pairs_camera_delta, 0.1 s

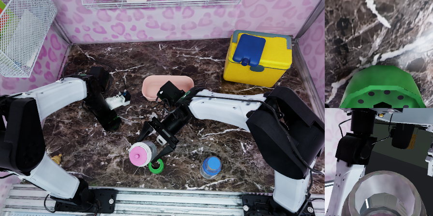R -47 126 559, -71 70 -10, 70 67 -25, 66. L -210 47 753, 7 47 88, 62 67 -41, 92. Camera 699, -8 -46 -88

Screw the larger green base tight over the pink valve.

R: position x=+0 y=+0 z=+0 grip=-42 | L: position x=+0 y=+6 z=+7 rotation rx=+0.1 ry=+0.1 rz=-0.1 grip=+1
